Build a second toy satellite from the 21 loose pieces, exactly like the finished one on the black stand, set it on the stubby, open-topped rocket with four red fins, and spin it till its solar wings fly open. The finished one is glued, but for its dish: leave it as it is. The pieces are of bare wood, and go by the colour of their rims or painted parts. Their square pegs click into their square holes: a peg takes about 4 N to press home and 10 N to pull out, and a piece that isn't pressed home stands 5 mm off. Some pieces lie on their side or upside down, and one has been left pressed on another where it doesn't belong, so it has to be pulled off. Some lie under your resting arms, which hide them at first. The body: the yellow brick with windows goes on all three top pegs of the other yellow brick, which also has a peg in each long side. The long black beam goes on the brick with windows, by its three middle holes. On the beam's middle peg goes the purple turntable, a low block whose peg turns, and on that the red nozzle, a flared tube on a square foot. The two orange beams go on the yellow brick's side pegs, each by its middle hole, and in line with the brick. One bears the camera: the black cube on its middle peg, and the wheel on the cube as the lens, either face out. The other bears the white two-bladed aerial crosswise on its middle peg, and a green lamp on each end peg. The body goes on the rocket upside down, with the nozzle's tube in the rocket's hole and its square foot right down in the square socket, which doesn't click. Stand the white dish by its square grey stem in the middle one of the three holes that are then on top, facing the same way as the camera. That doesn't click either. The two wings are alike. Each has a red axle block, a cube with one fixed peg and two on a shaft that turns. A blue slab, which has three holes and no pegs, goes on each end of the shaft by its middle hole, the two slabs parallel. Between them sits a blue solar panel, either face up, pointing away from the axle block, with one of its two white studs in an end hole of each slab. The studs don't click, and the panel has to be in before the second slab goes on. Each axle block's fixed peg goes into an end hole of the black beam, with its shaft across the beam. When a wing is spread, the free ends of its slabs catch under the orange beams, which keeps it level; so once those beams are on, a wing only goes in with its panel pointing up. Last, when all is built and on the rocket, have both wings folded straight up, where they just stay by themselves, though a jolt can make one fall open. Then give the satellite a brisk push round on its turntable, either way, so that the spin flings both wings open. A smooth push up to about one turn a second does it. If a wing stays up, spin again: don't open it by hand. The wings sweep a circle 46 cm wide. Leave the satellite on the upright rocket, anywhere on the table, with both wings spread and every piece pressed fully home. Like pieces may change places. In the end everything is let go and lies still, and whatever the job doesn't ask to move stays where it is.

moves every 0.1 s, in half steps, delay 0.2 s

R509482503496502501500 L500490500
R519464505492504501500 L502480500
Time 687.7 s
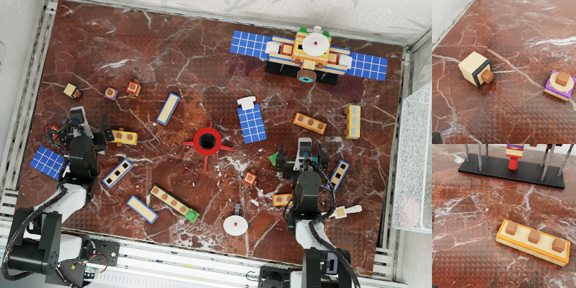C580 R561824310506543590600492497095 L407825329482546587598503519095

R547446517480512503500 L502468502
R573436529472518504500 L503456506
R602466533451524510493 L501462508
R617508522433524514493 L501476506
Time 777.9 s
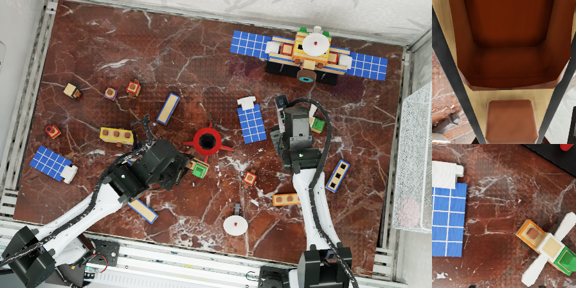C580 R547809320501583556597486519042 L484807299558574534530441575031

R436440532557558578505 L560402675594470441490
R436438530555554582500 L558388675597470436490
R438438528552550587500 L550380664595468435490
R437434526548546590500 L540372654593468437490
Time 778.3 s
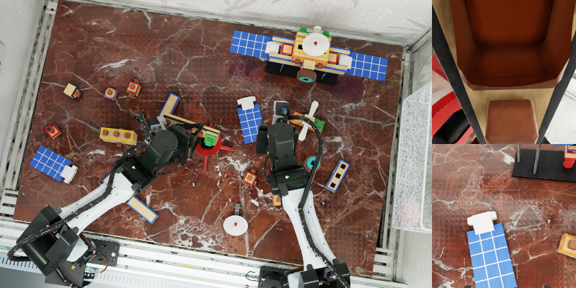C580 R535804321493567574598519493049 L493808323563547562509417554031

R437432524547540594500 L532358627586472440490
R439428522545536596500 L522340602579476445490
R441434521539530597505 L505346560562484456490
R441436521535526598505 L497370531545490467490
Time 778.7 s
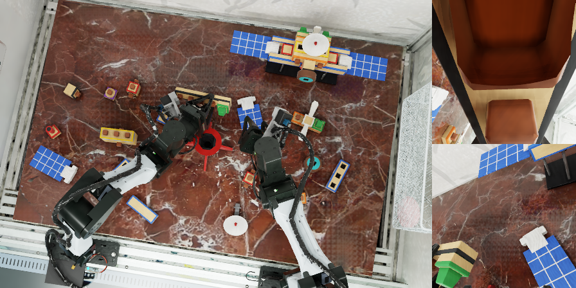C580 R524798322483548586580558483049 L500807343560516579487405528031

R443438521533520592500 L490400514533494477490
R440446517527514583500 L491422509526496484490
R446462516520508564500 L493432509522496486490
R452468516518506548500 L493436509520496487490
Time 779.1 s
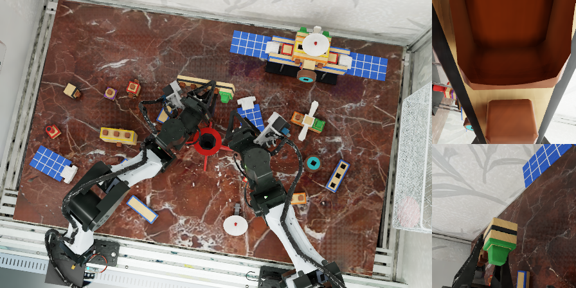C580 R513790324474527593547588487053 L500799346558501581478404517031

R476480518513508530500 L495444507517496489490
R495486521511510519500 L496458503513498492490
R510486525510512511500 L498474500507500495490
R514486528509512507500 L498484498
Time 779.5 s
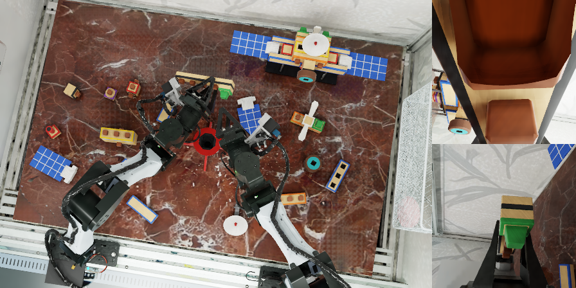C580 R507788324471519594531595490053 L500793347557493582474404510031

R512488524509510505500 L500490498
R511490521509510505500 L500494498
R511494517509508503500 L502494498
R510494515509508503500 L502496498
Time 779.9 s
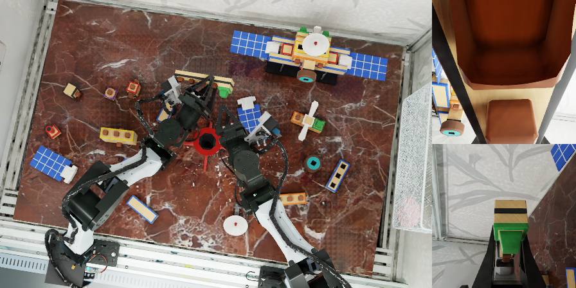C580 R507787326472518594529595491053 L499792347556491582473404508031

R510494515507508503500 L502496498
R510496515507508503500 L500496498
R508496513507506503500 L500496498
R505492509505504503500 L500496498
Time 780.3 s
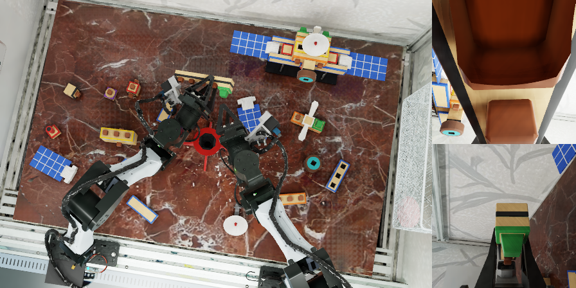C580 R507787327473517595529595491053 L499792347556491582473404508031

R503490504 L500496498
R500492502 L500496498
hold
hold
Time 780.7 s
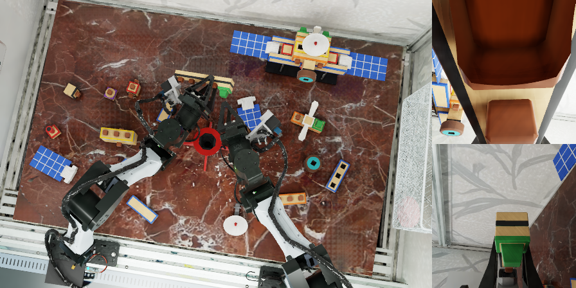C580 R508786328475514596527596493053 L499791347556491582473404508031

hold
L502504500
L502506500
L502504500
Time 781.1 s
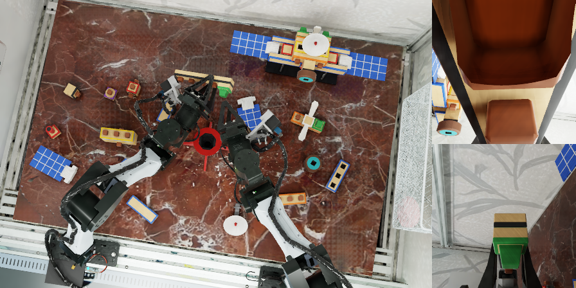C580 R508786328475514596527596493053 L499790347556491582473404508031

hold
hold
hold
hold
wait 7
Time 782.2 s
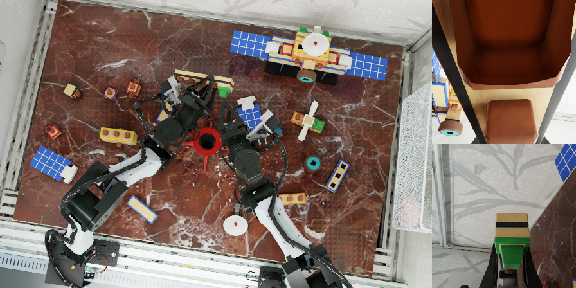C580 R508786328475514596527596493053 L499791347556491582473404508031

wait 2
R501502504
R504506510500502500500
R500508524
R494512539
R493514546
